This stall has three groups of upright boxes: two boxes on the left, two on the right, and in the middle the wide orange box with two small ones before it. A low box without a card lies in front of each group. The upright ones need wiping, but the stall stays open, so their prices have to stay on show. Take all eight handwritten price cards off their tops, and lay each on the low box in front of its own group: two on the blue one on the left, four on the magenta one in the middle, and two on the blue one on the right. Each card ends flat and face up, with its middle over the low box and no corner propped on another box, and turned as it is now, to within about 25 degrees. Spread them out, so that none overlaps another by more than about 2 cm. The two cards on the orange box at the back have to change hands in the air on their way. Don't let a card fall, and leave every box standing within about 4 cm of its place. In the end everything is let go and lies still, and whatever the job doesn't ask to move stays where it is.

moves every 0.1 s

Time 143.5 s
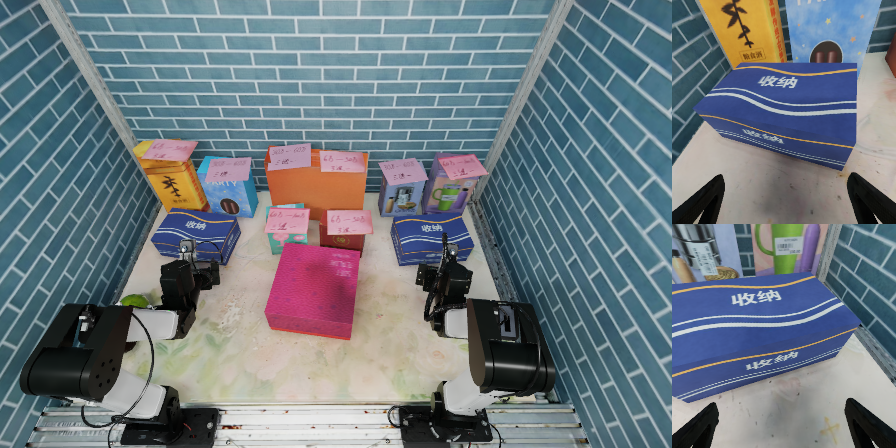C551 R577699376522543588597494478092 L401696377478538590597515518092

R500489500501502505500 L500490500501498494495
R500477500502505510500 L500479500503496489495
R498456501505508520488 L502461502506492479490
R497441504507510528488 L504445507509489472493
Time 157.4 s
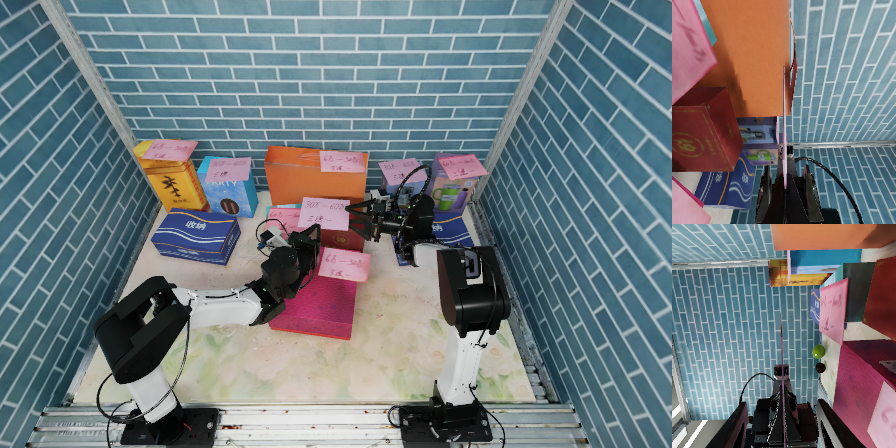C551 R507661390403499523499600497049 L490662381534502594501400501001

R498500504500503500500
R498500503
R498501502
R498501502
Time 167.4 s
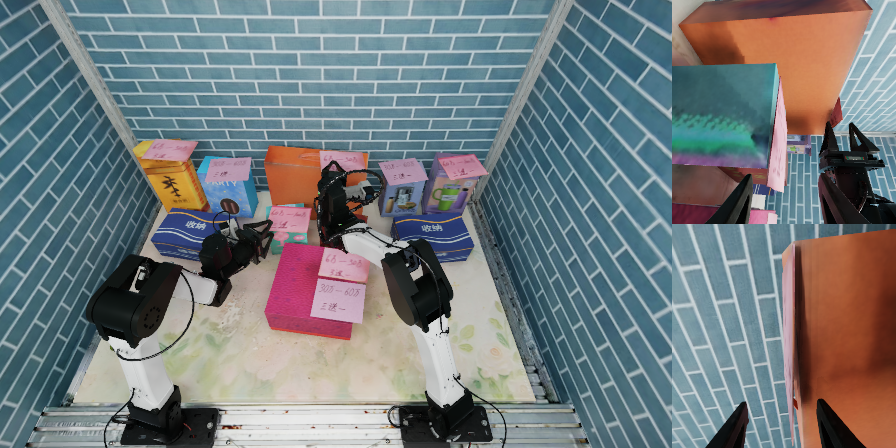C551 R498654429503503600488599497049 L456682396557508582505400507050

R499497509 L502498503
R499505503498497499500 L502500502
R500507502498498499500
R500505502
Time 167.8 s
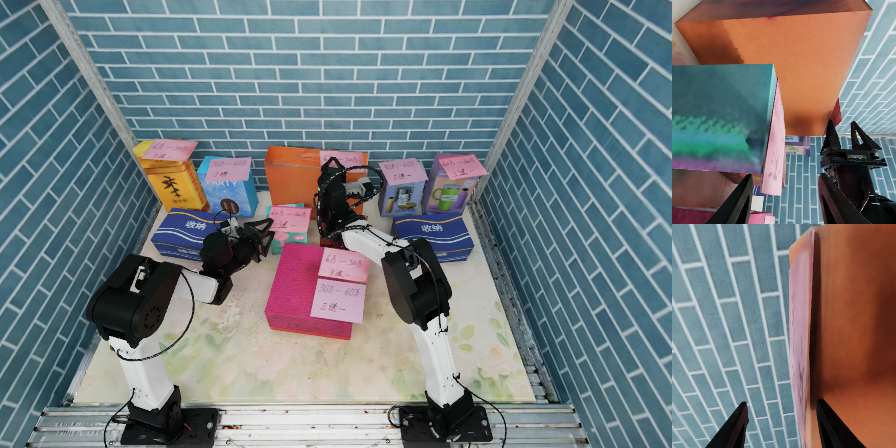C551 R498654430502503600488599497049 L456682397557509582504400507050

R501505502
R501504502
R502503502
R502502501
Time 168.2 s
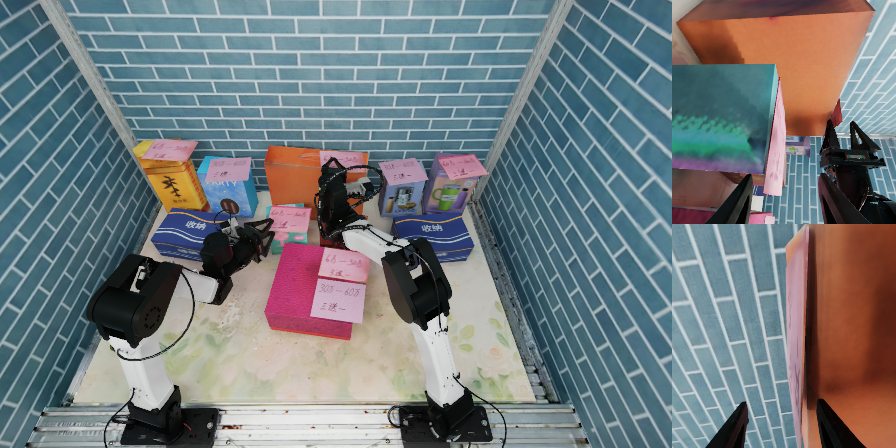C551 R498654430500504600488599496049 L456682397557509582504400508050

hold
hold
hold
hold
R500501499500500500460 L500499500500500500460
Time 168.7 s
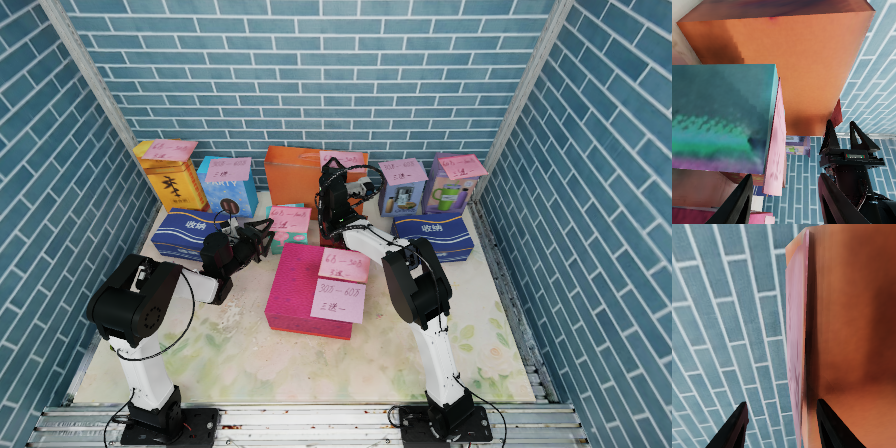C551 R498654430500504600488599496049 L456682397557509582504400508050

R500501499500500500460 L500500500500500500460
R500501499500500500470 L500500500500500500470
R500501499500500500490 L500499500500500500490
hold
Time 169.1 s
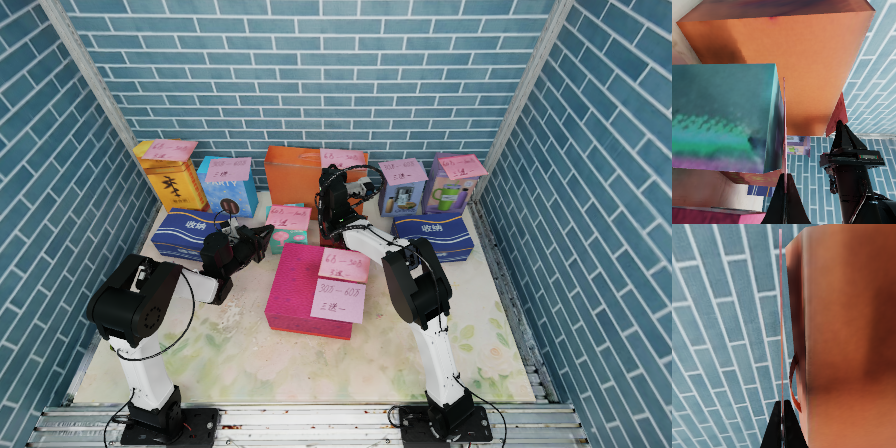C551 R498654430500504600488599496001 L456682397557509582504400508001

hold
hold
R500486500 L500488499
R500473500 L500476499
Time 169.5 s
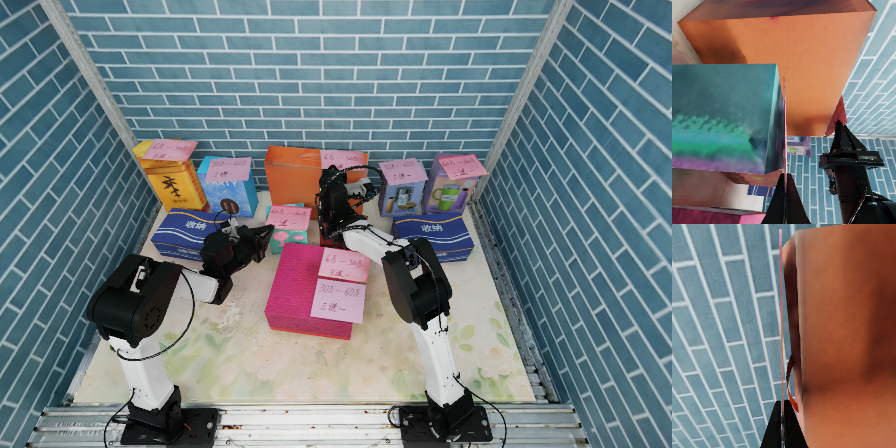C551 R498655430500505600489599495001 L456682397557510582504400509001

R493461487501499499500 L500468483500501500500
R487450474503498499500 L499462467501502500500
R479453452504496498500 L499471445501504500500
R471458433505495497500 L499489431499505501500
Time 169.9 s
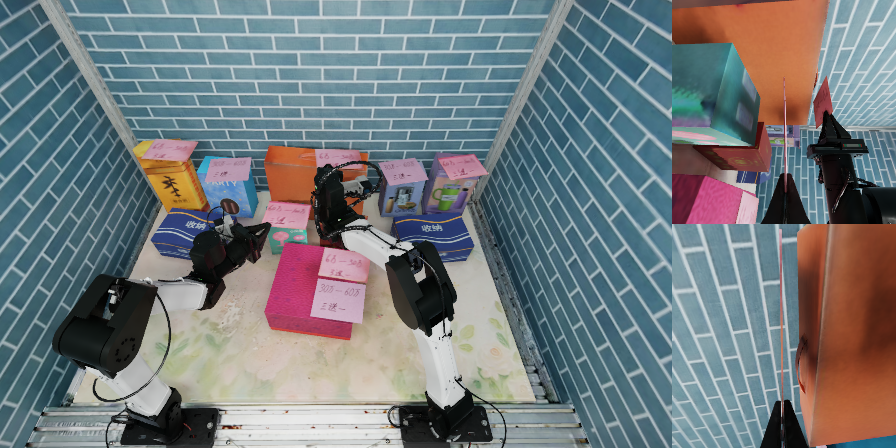C551 R494650423497507600491599493001 L457671387559507581504400506001

R468472424505495496500 L499512431497505502500
R470481426505497496500 L499524438497504502500
R476497433506499496500 L498533460
R481508438506500497500 L498535478
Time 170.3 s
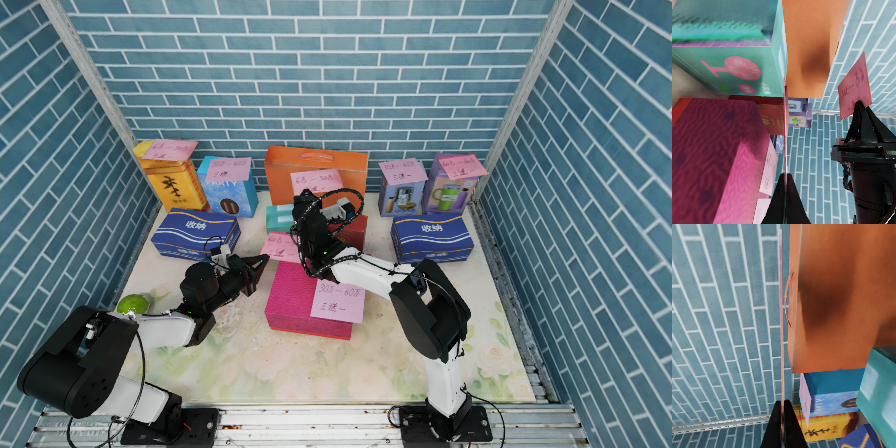C551 R481651401488507599498600492001 L457679369562514577507401513001

R486514446506501498500 L498525493505500499500
R488514452507501500500 L498517497506499499500
R492504462508502502500 L498500497508500498500
R494500470507502503500 L498497496506500499500
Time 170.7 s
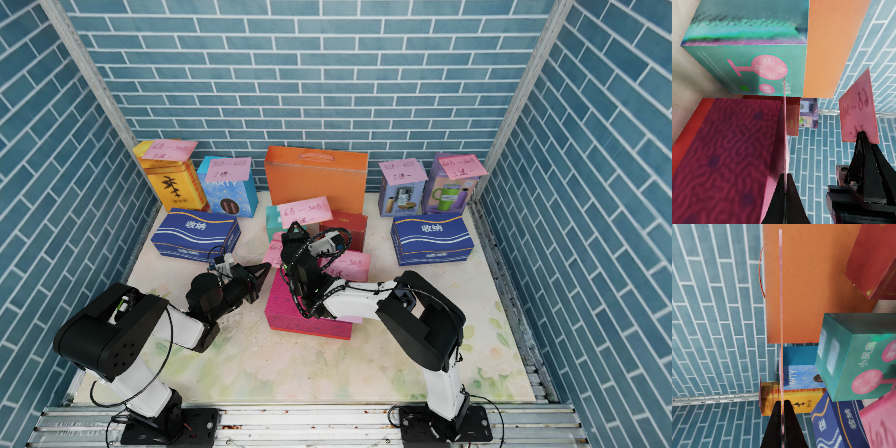C551 R474664383484506599504600494001 L457688368562513577506401512001

R499493484506503503500 L497496495504500500500
R502492493504503502500 L498496496503500500500
R504492499503503501500 L497498495
R504494499502503500500 L497498495
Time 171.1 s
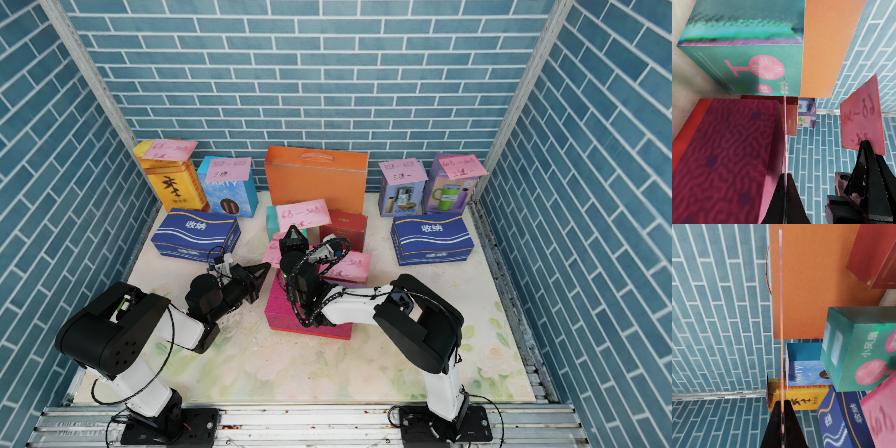C551 R473662380485502599500600498001 L457688368562512577506401511001

R503496499 L498498496
R503497499 L499496498
R502498499 L499496500
L499496500
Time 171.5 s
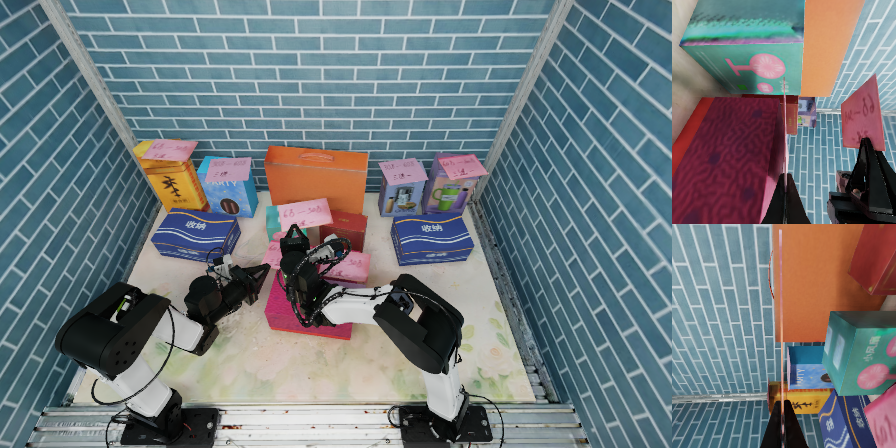C551 R474662381487501599501600499001 L457688367562511577506401510001

L500497500
L500498499
hold
hold
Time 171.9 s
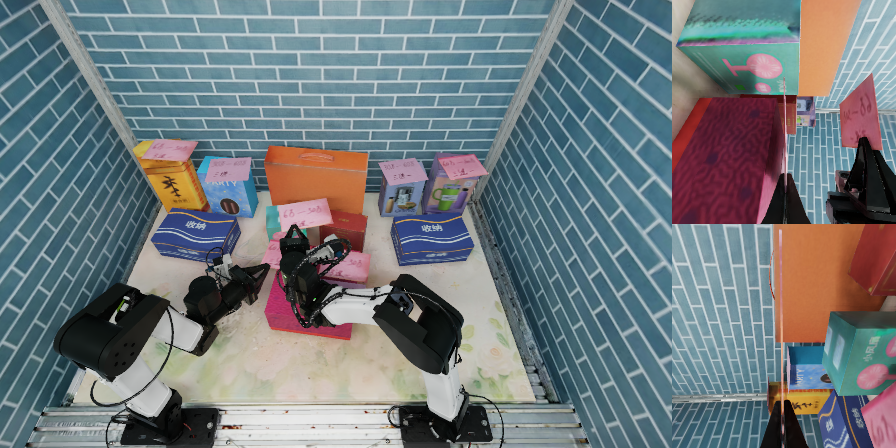C551 R474662380487501599501600499001 L457687367562511578506401509001

hold
hold
L501501500500500500517
L501503500500500500517
L500506500500500500530
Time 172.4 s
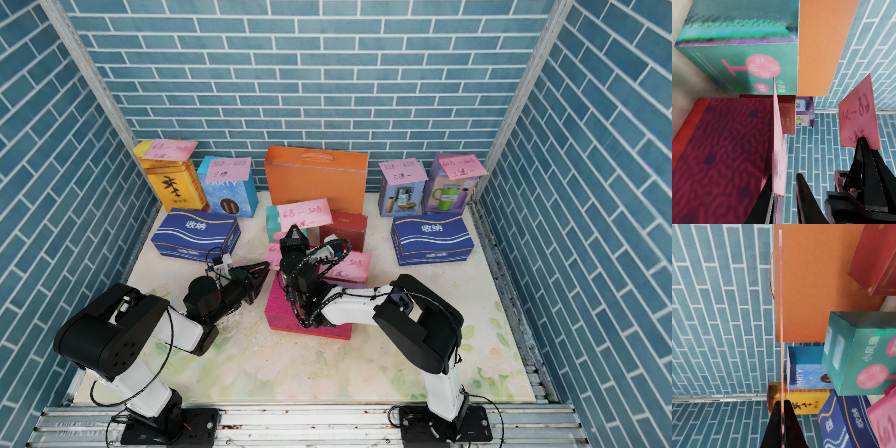C551 R474662380487501599501600499001 L457686367562510578506400508021

L500509500500500500519
L500514500499500500525
L500517500498500500515
L494513493498500500508
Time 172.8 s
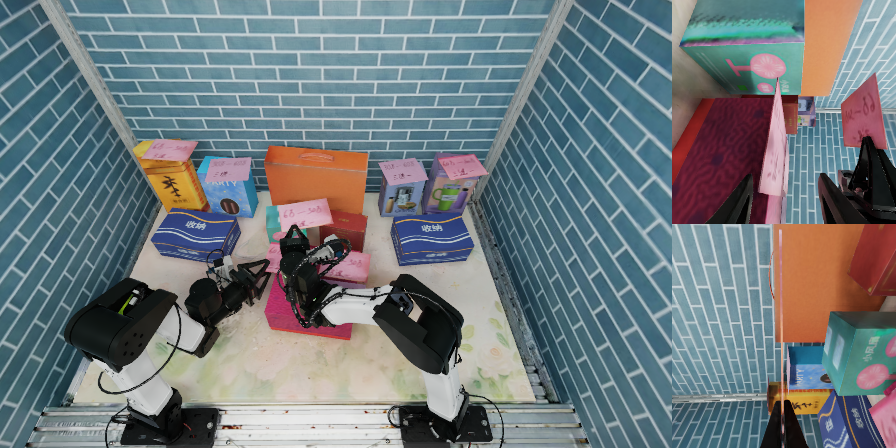C551 R474662380487501599501600499001 L456689367562510578506400508049

L488508485
L484495479
L483480478
L490457487
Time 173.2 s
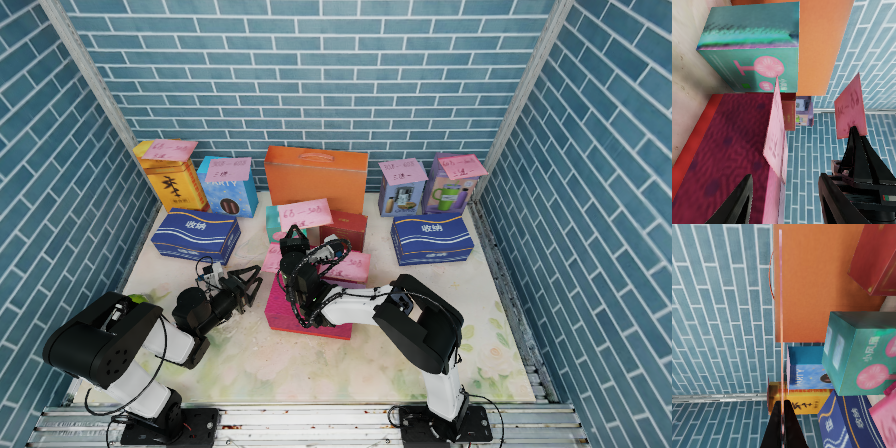C551 R474662380487501599501600499001 L452687361561509579505400508050

L498453494
L506458512494506501500
L510465528490509501500
L513476538488511501500
